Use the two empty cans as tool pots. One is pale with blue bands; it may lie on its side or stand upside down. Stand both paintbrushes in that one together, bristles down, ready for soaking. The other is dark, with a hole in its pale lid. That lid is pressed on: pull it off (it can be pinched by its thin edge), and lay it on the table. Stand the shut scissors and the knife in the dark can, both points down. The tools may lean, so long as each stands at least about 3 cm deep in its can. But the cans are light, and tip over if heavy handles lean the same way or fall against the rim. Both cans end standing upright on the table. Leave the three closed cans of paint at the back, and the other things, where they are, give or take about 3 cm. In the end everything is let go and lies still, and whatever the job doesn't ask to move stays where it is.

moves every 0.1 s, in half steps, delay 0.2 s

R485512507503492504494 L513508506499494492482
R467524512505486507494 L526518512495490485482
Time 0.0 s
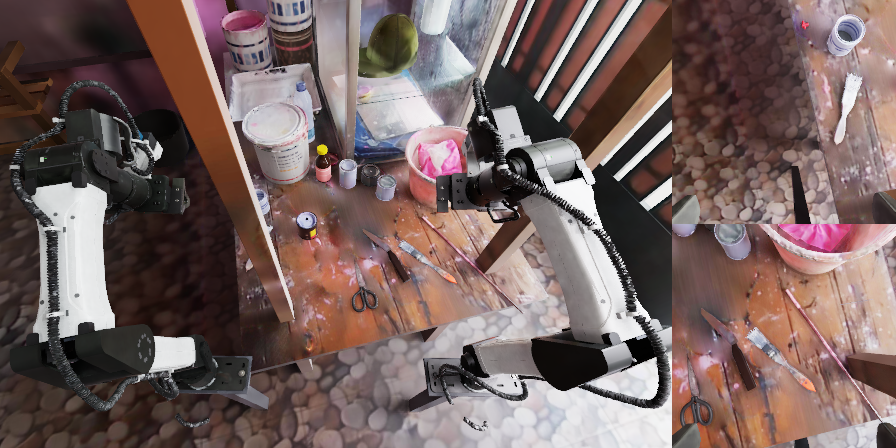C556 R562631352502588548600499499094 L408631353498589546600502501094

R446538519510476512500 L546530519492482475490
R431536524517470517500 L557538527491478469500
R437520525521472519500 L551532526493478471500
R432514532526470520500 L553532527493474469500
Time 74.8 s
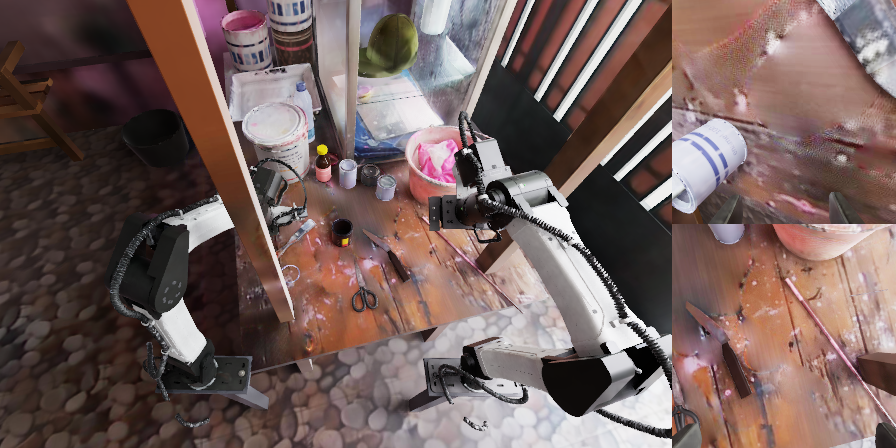C556 R562646352502588548600498498093 L450692379497589546523545414047

L541480493521472432500
L543480493521474432500
L541478491519474430500
L543476493517476430500
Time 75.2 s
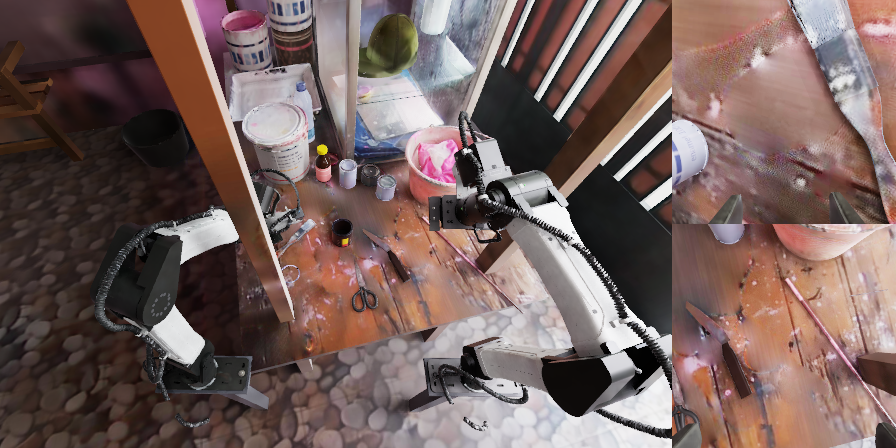C556 R562646352502588548600498498093 L452696374511587548545539420047

L546474494516478428500
L544472497515480433500
L539464503517484444500
L538458508516488449500
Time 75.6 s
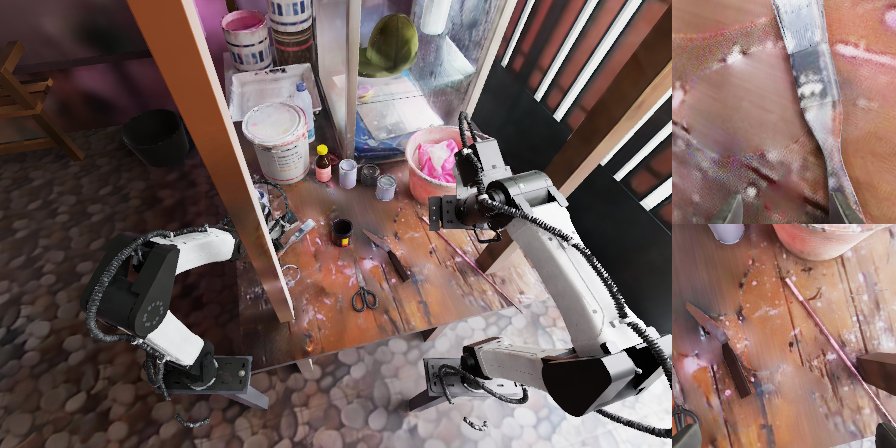C556 R562646352502588548600498498093 L455701368528582550565522427047

L534456508516490453500
L531460505515492457500
L529462501513492459500
L529462501514494461500
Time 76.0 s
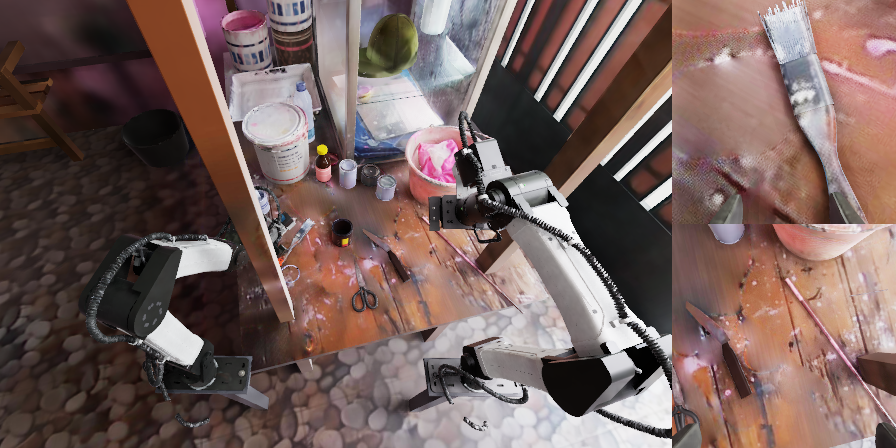C556 R562646352502588548600498498093 L457702367537577552572512432047

L527464502514494461500
L525464502512496465500
L521464505513498471500
L520462509512498478500
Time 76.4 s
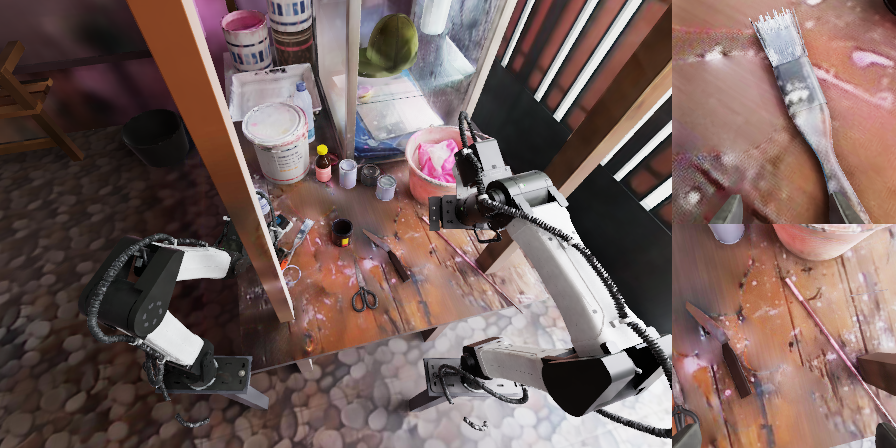C556 R562646352502588548600498498093 L459702365543572554575504434047

L515466508513500484500
L514468508512500486500
L513470506510502486500
L513472504510502488500
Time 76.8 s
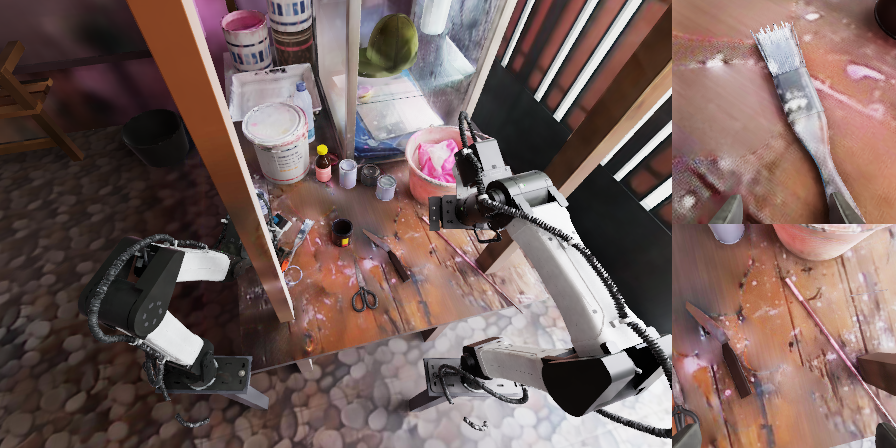C556 R562646352502588548600498498093 L459701366545570555576502435047

L511474504510502490500
L507476505509500492500
L505480507507500495500
L503488506
